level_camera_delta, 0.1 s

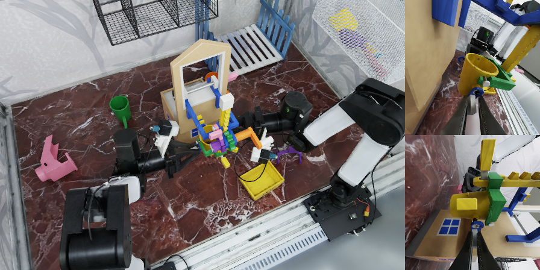R 75 699 438, -99 0 -16, 1 -100 -3, 9. L -23 714 379, 93 13 35, 37 -35 -86, 19. Camera 857, 0 86 51, 100 0 0

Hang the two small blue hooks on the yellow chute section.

R502501505503497502491 L500500500500500500501
